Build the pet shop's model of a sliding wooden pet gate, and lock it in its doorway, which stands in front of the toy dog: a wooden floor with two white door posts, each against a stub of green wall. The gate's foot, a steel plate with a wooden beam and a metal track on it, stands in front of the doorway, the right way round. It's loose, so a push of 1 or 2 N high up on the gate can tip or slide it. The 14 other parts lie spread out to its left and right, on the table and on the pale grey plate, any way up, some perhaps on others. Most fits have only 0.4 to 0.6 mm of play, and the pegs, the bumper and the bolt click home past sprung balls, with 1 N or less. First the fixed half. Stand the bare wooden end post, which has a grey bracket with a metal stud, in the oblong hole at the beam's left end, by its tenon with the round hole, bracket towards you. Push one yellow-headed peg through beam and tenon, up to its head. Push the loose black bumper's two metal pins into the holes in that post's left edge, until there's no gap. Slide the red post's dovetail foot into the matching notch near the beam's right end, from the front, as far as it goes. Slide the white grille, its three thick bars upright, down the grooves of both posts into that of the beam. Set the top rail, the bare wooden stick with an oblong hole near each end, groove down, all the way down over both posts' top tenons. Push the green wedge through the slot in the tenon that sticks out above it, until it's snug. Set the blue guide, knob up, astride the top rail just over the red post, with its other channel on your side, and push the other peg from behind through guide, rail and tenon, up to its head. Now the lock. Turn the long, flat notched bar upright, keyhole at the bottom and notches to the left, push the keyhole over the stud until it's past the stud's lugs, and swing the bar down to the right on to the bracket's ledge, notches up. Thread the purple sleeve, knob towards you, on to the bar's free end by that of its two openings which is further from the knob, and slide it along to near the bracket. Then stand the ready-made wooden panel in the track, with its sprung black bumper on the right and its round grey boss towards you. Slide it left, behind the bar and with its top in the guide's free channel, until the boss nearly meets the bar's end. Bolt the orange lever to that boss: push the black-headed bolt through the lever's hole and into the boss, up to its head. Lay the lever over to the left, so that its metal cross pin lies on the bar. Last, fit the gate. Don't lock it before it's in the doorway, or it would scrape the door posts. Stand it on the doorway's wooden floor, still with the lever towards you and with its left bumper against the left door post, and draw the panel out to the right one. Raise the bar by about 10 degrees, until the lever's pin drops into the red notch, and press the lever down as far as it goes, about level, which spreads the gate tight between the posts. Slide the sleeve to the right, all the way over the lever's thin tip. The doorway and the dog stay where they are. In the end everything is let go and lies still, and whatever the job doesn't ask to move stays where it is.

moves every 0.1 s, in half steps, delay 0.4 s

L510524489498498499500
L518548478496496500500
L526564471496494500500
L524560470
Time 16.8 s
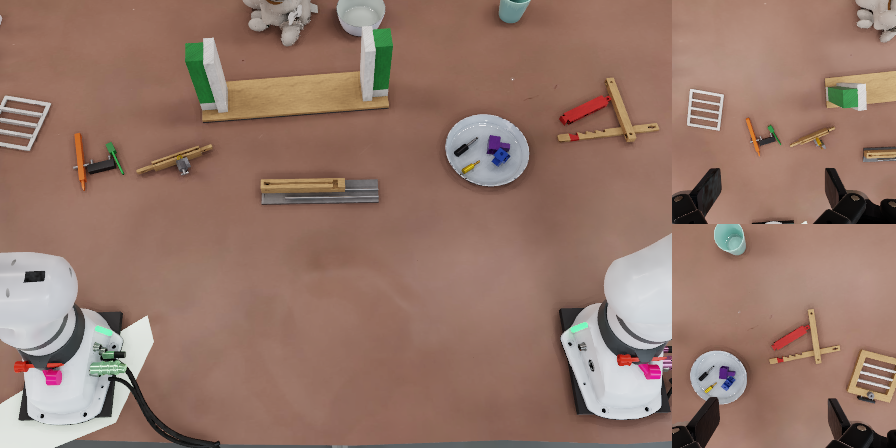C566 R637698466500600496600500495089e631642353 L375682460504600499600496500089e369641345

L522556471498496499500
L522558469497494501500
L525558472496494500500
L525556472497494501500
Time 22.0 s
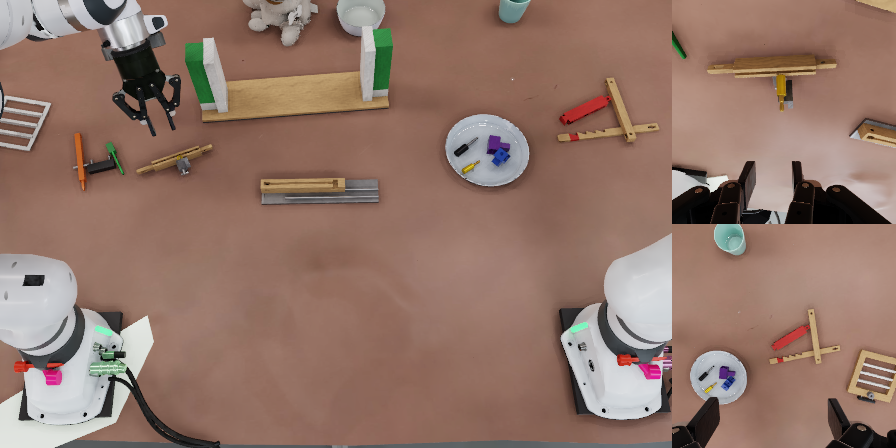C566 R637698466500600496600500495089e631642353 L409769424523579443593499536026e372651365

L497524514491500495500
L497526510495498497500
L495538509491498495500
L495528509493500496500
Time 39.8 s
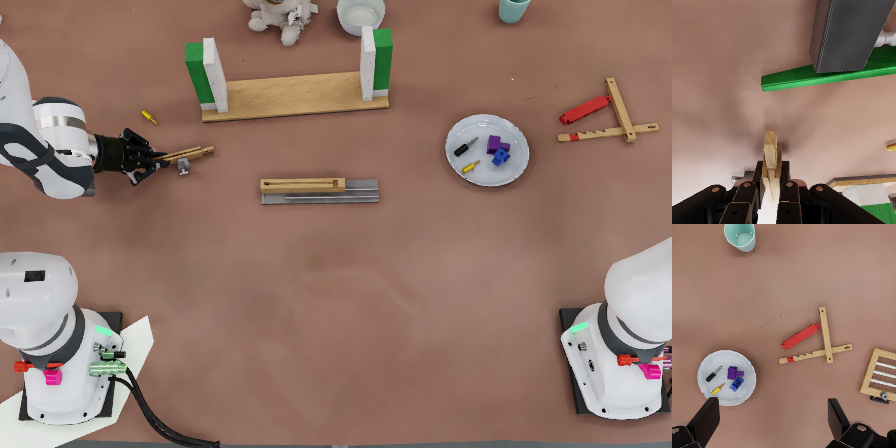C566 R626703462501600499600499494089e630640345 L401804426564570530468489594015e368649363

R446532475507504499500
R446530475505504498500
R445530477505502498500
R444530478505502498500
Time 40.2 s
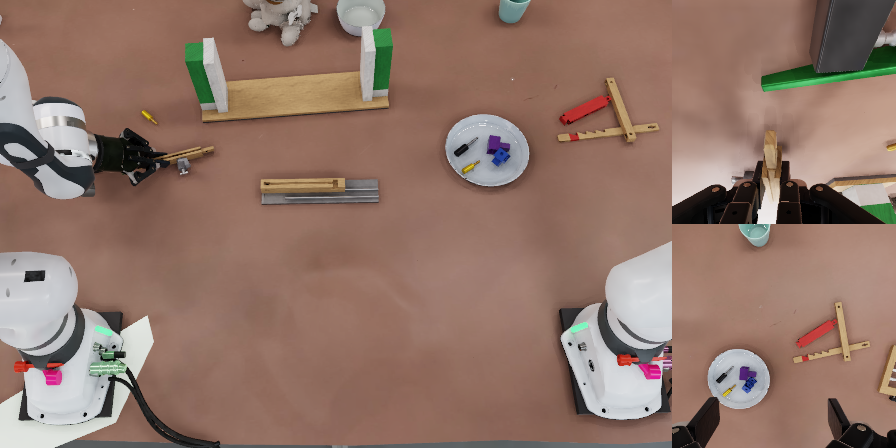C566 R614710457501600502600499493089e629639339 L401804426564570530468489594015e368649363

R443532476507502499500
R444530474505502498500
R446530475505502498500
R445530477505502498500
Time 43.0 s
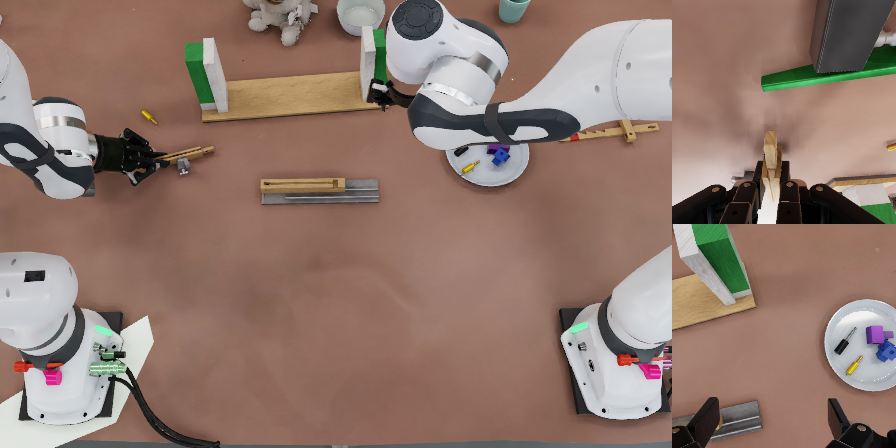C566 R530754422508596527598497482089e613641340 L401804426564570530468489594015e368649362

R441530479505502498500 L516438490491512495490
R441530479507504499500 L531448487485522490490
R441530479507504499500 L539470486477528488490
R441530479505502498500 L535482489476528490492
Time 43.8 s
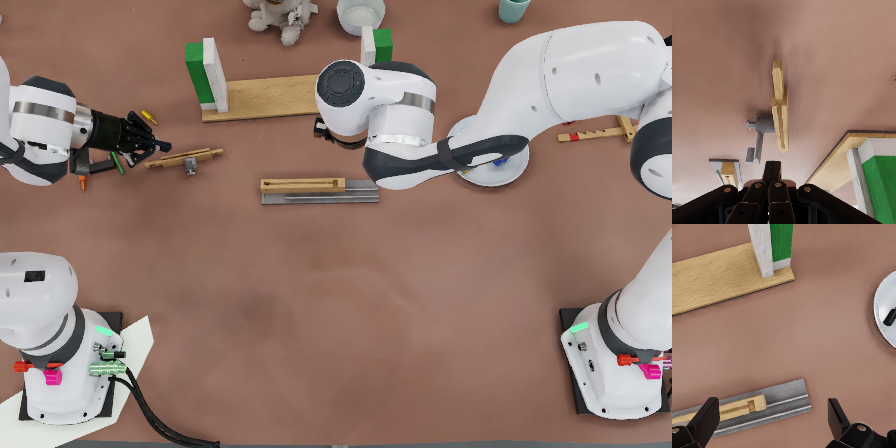C566 R506767412510594534598497479089e599649351 L409787424573568509485503599000e368644352

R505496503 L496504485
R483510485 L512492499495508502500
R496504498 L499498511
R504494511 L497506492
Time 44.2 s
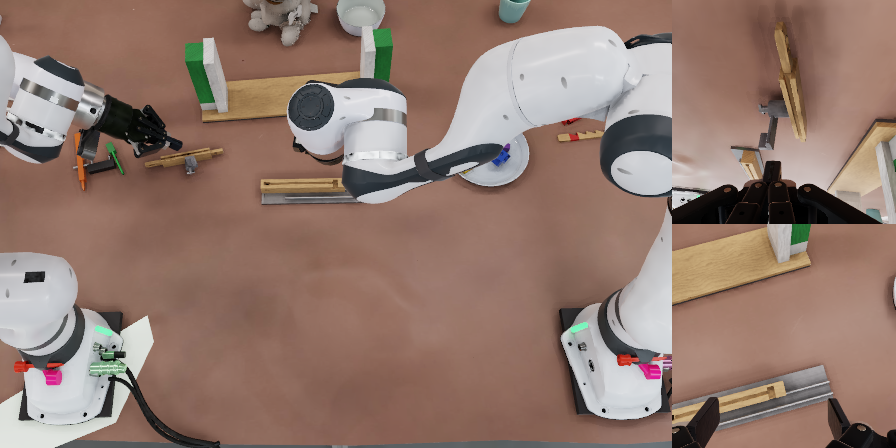C566 R502768412511593535597497478089e594652354 L411788423573568500492509599000e369645355

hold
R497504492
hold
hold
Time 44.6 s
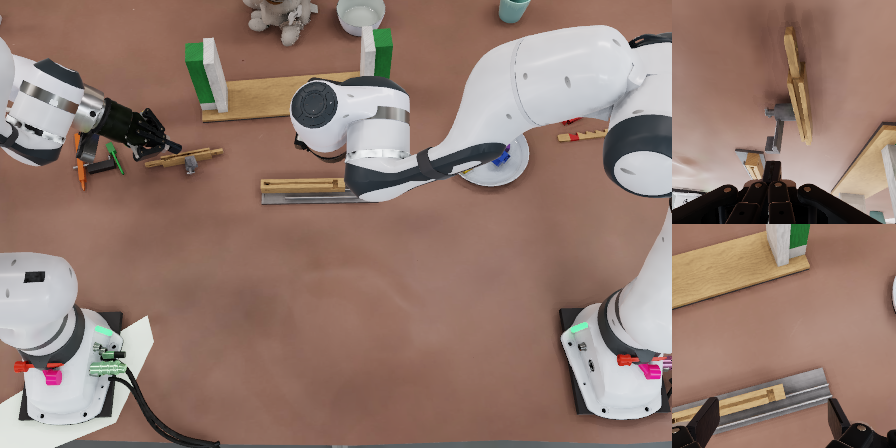C566 R500769411511593536597497478089e595652354 L413787422573569496495511599000e369645355

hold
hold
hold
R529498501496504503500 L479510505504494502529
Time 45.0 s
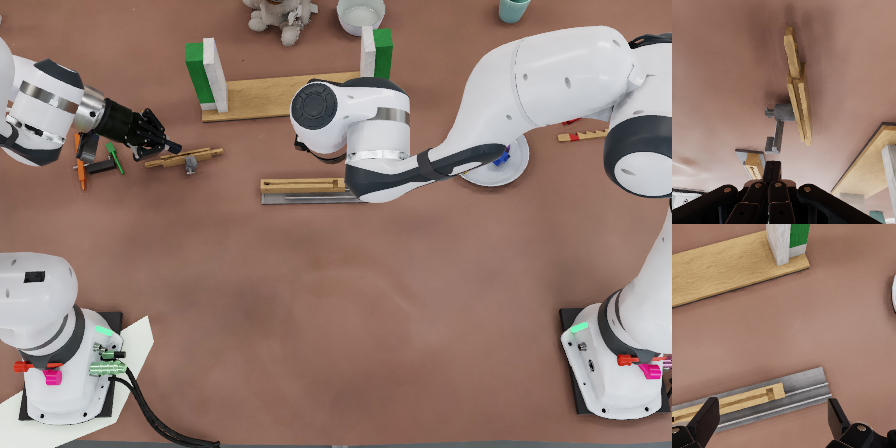C566 R500770410511593535597497478089e595652354 L413787423573569496495511599000e369645355

R559496503491508504500 L461520510507486504529
R550496503494506504500 L470516505506490501527
R540496500494504504500 L480514503506494501517
R534500495494506504500 L480514512505492503507
R548498502494506504500 L472518511505490503500
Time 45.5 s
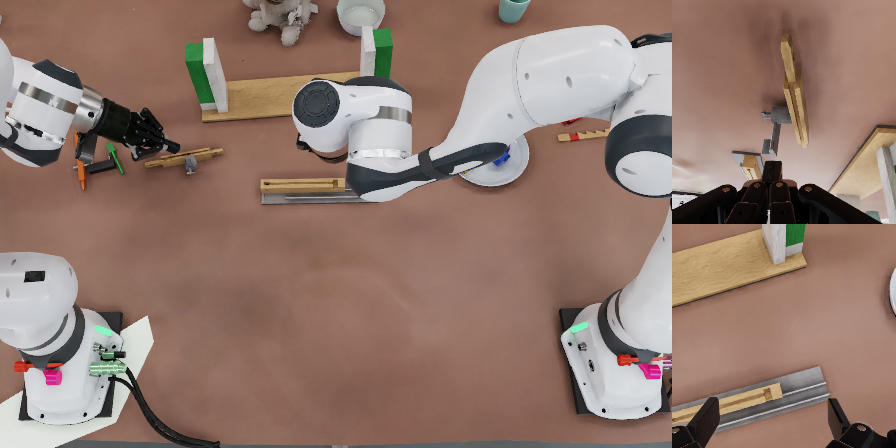C566 R505770410511594532597497475089e597651353 L409788424572570501490508599011e368645355

R530494502 L486512502
R519498494496502503500 L489508504504496502500
R519498498496504503500 L489508504504496502500
R526498502496504503500 L487510503504494502500
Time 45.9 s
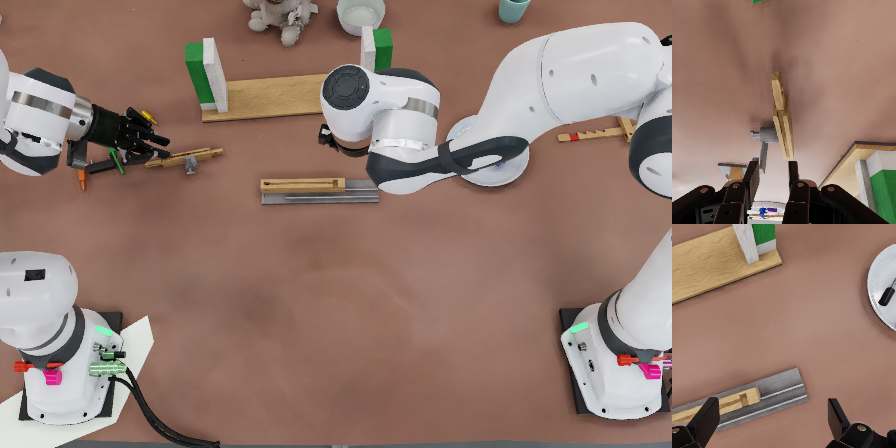C566 R514769411510595528596499471089e602647350 L404791425570570508484504599029e367645355

R521498499 L489508504
R515498496497502501500 L489508504502496501500
R518498500 L491508504
R517498502497502501500 L491506504502498501500
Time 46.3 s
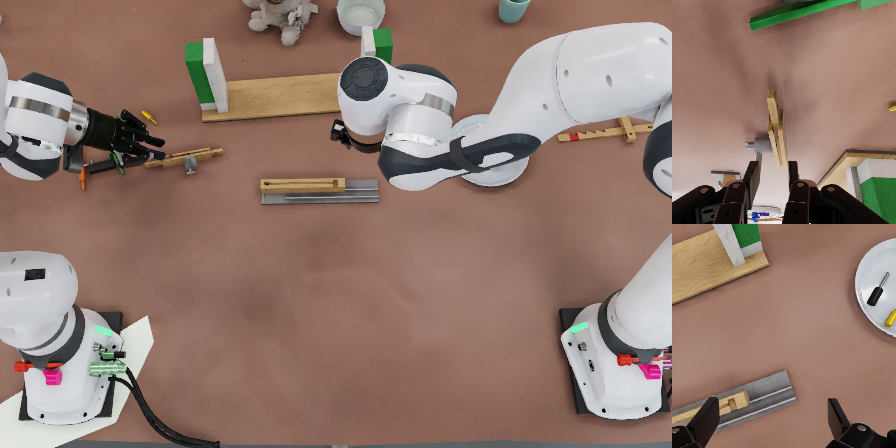C566 R518769411509596526595499469089e605645348 L402792426569571512481502598029e367645356

R518498500 L492506503502498501500
R510498498 L494504504
R505498498 L497504501
hold
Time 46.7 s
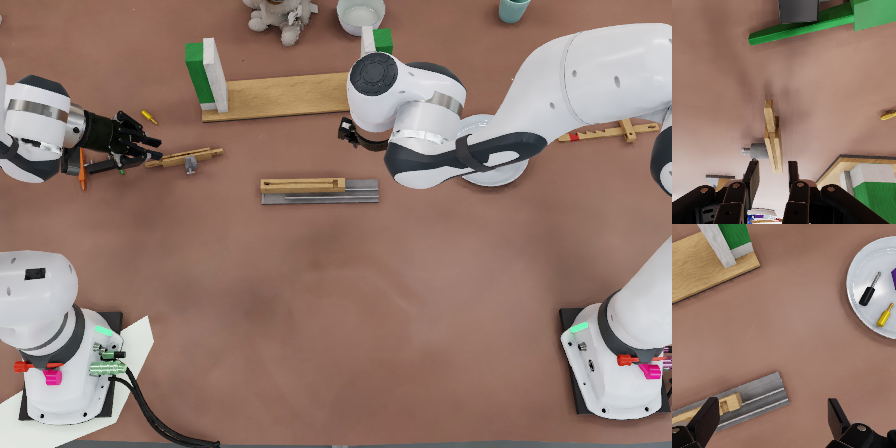C566 R521769411510596525595499468089e607644347 L400793426569571514479501598029e366645356

hold
hold
L512518499
L523530498
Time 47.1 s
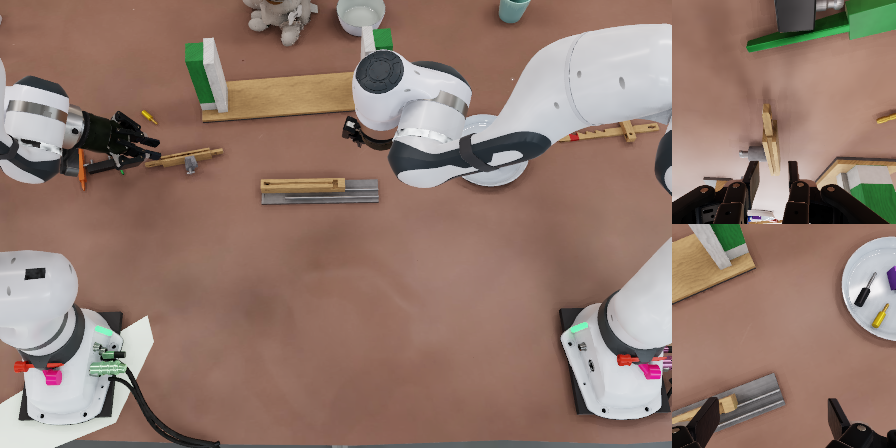C566 R522769411509597524595499468089e607644346 L399794427568571515478500598029e366646357

L525532499
L521522504
L515514505
L514516503
L513514505
L506506505
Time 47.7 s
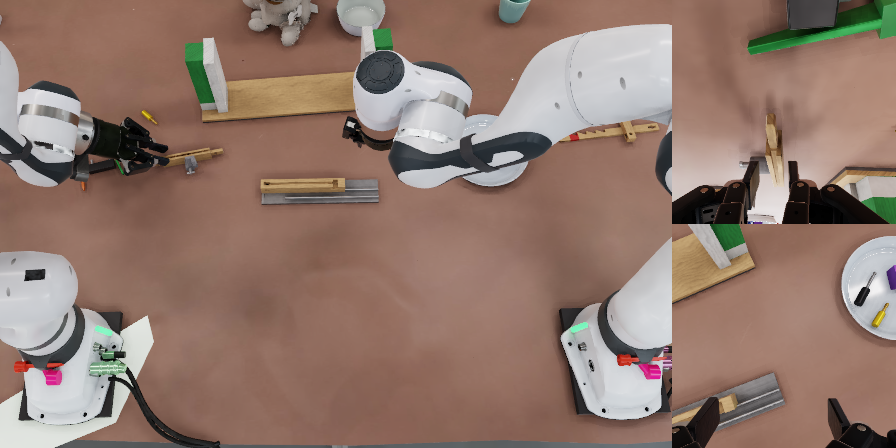C566 R522768411509597524595499468089e607644346 L403799426569571515478500598029e367648361

L507506504
L508510502
L513514502
L510510503
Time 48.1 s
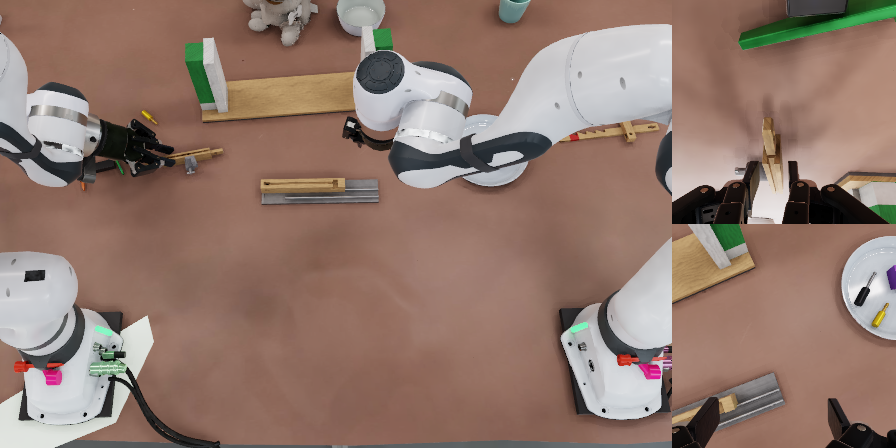C566 R522768411509597524595499468089e607644346 L406801427569571515478500598029e368650364

L505504503
hold
hold
hold
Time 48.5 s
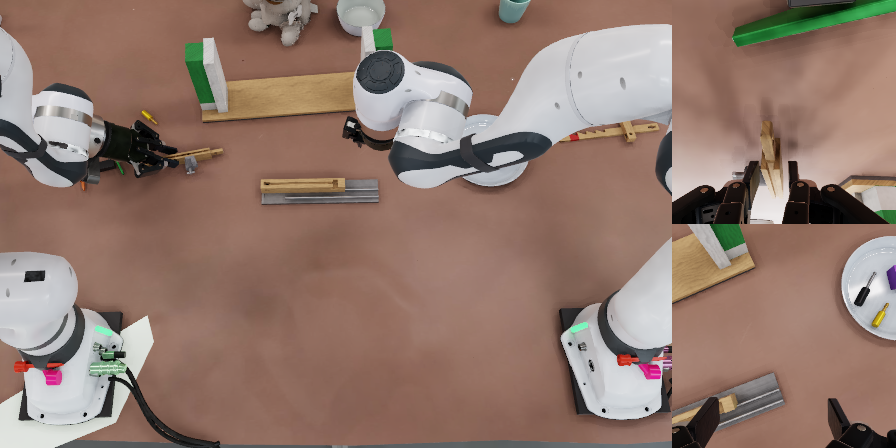C566 R522768411509597524595499468089e607644346 L407803427569571515478500598029e368650365

L500500500500500500471
L500500500500500500471
L500500500500500500473
L500500500500500500484
L500500500500500500485
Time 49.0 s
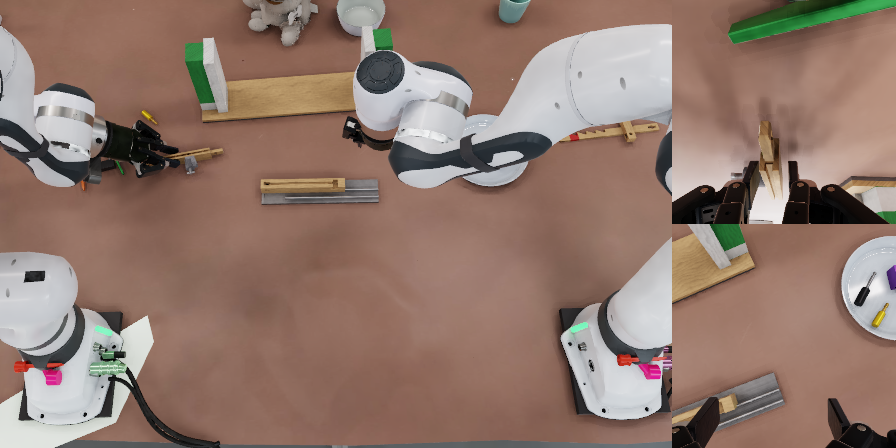C566 R522768411509597524595499468089e607644346 L407803427568571515478500598026e368651366

L500500500500500500485
L500500500500500500485
hold
hold
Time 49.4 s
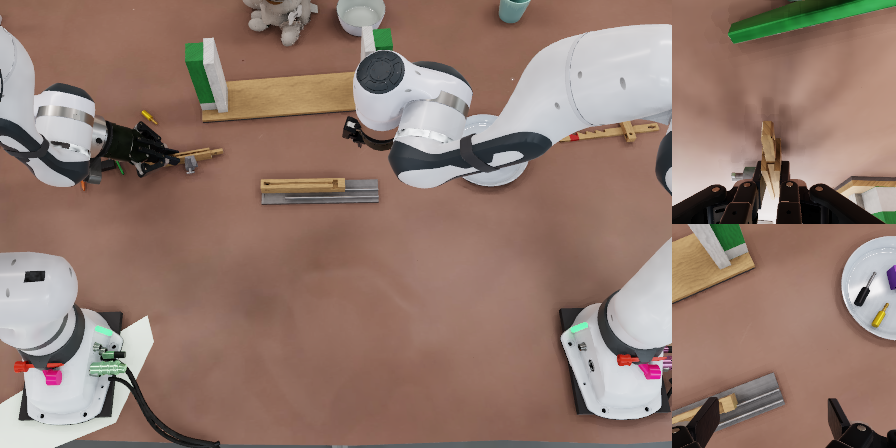C566 R522768411509597524595499468089e606644347 L407803427568571515478500598015e368650365

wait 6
R474508494498506504500 L500488500
R448516487499512506500 L502474501
R429524485499514506500 L500448500
R434524489500514504500 L500434496
R439518492500514504500 L513436488490510497490
R437518491503514504500 L526448484482520495490
R434520489503514504500 L534470486476526499490
R436522490504514502500 L533482488475526501490
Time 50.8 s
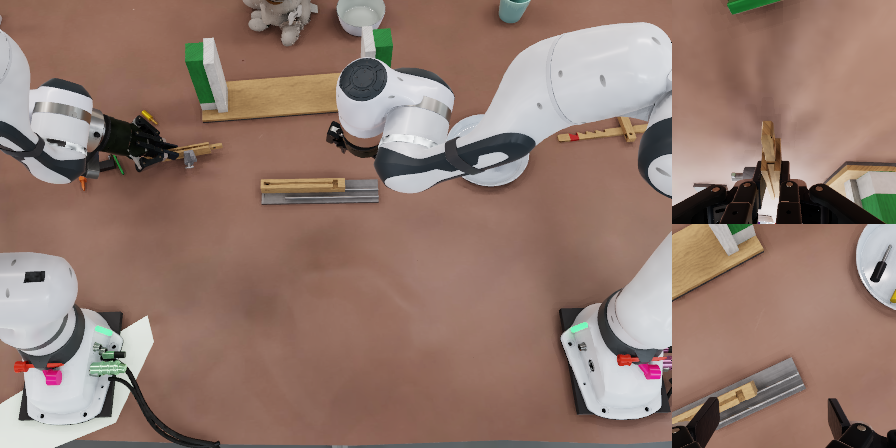C566 R511772408506597522591503459089e602648351 L408795428568571516478499598015e369648360

R437520493504512502500 L538490483473526504490
R437520491506512501500 L536488487474526507490
R436520490505512503500 L534476495476526512490
R436520490506512501500 L533470501477524515490
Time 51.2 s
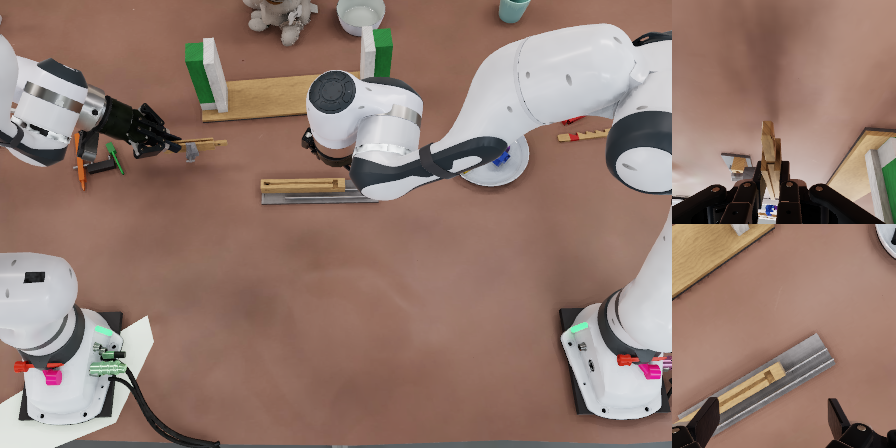C566 R498776405505597523586507450089e594653355 L414787425570571494494514599015e370645356

R437520493508512502500 L530458515478522520490
R435520492509512500500 L528452521478522522490
R436522490510512503500 L528454516480522526490
R437520493510512503500 L527466509484520528490
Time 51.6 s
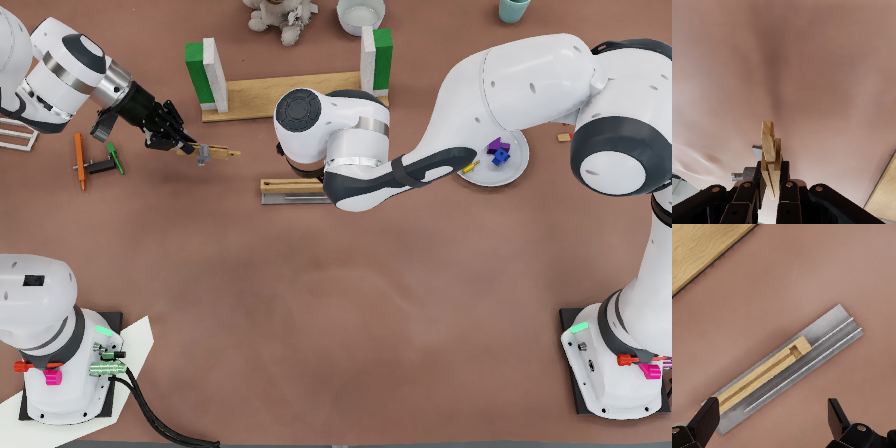C566 R487779402505597525582510444089e586659357 L421784423563572472509529595015e372648360

R437520493513510502500 L528480498487518529490
R437520493513508502500 L528486494489518530490
R433520491513508502500 L525490490492516534490
R436520490513508505500 L526490493494516535490
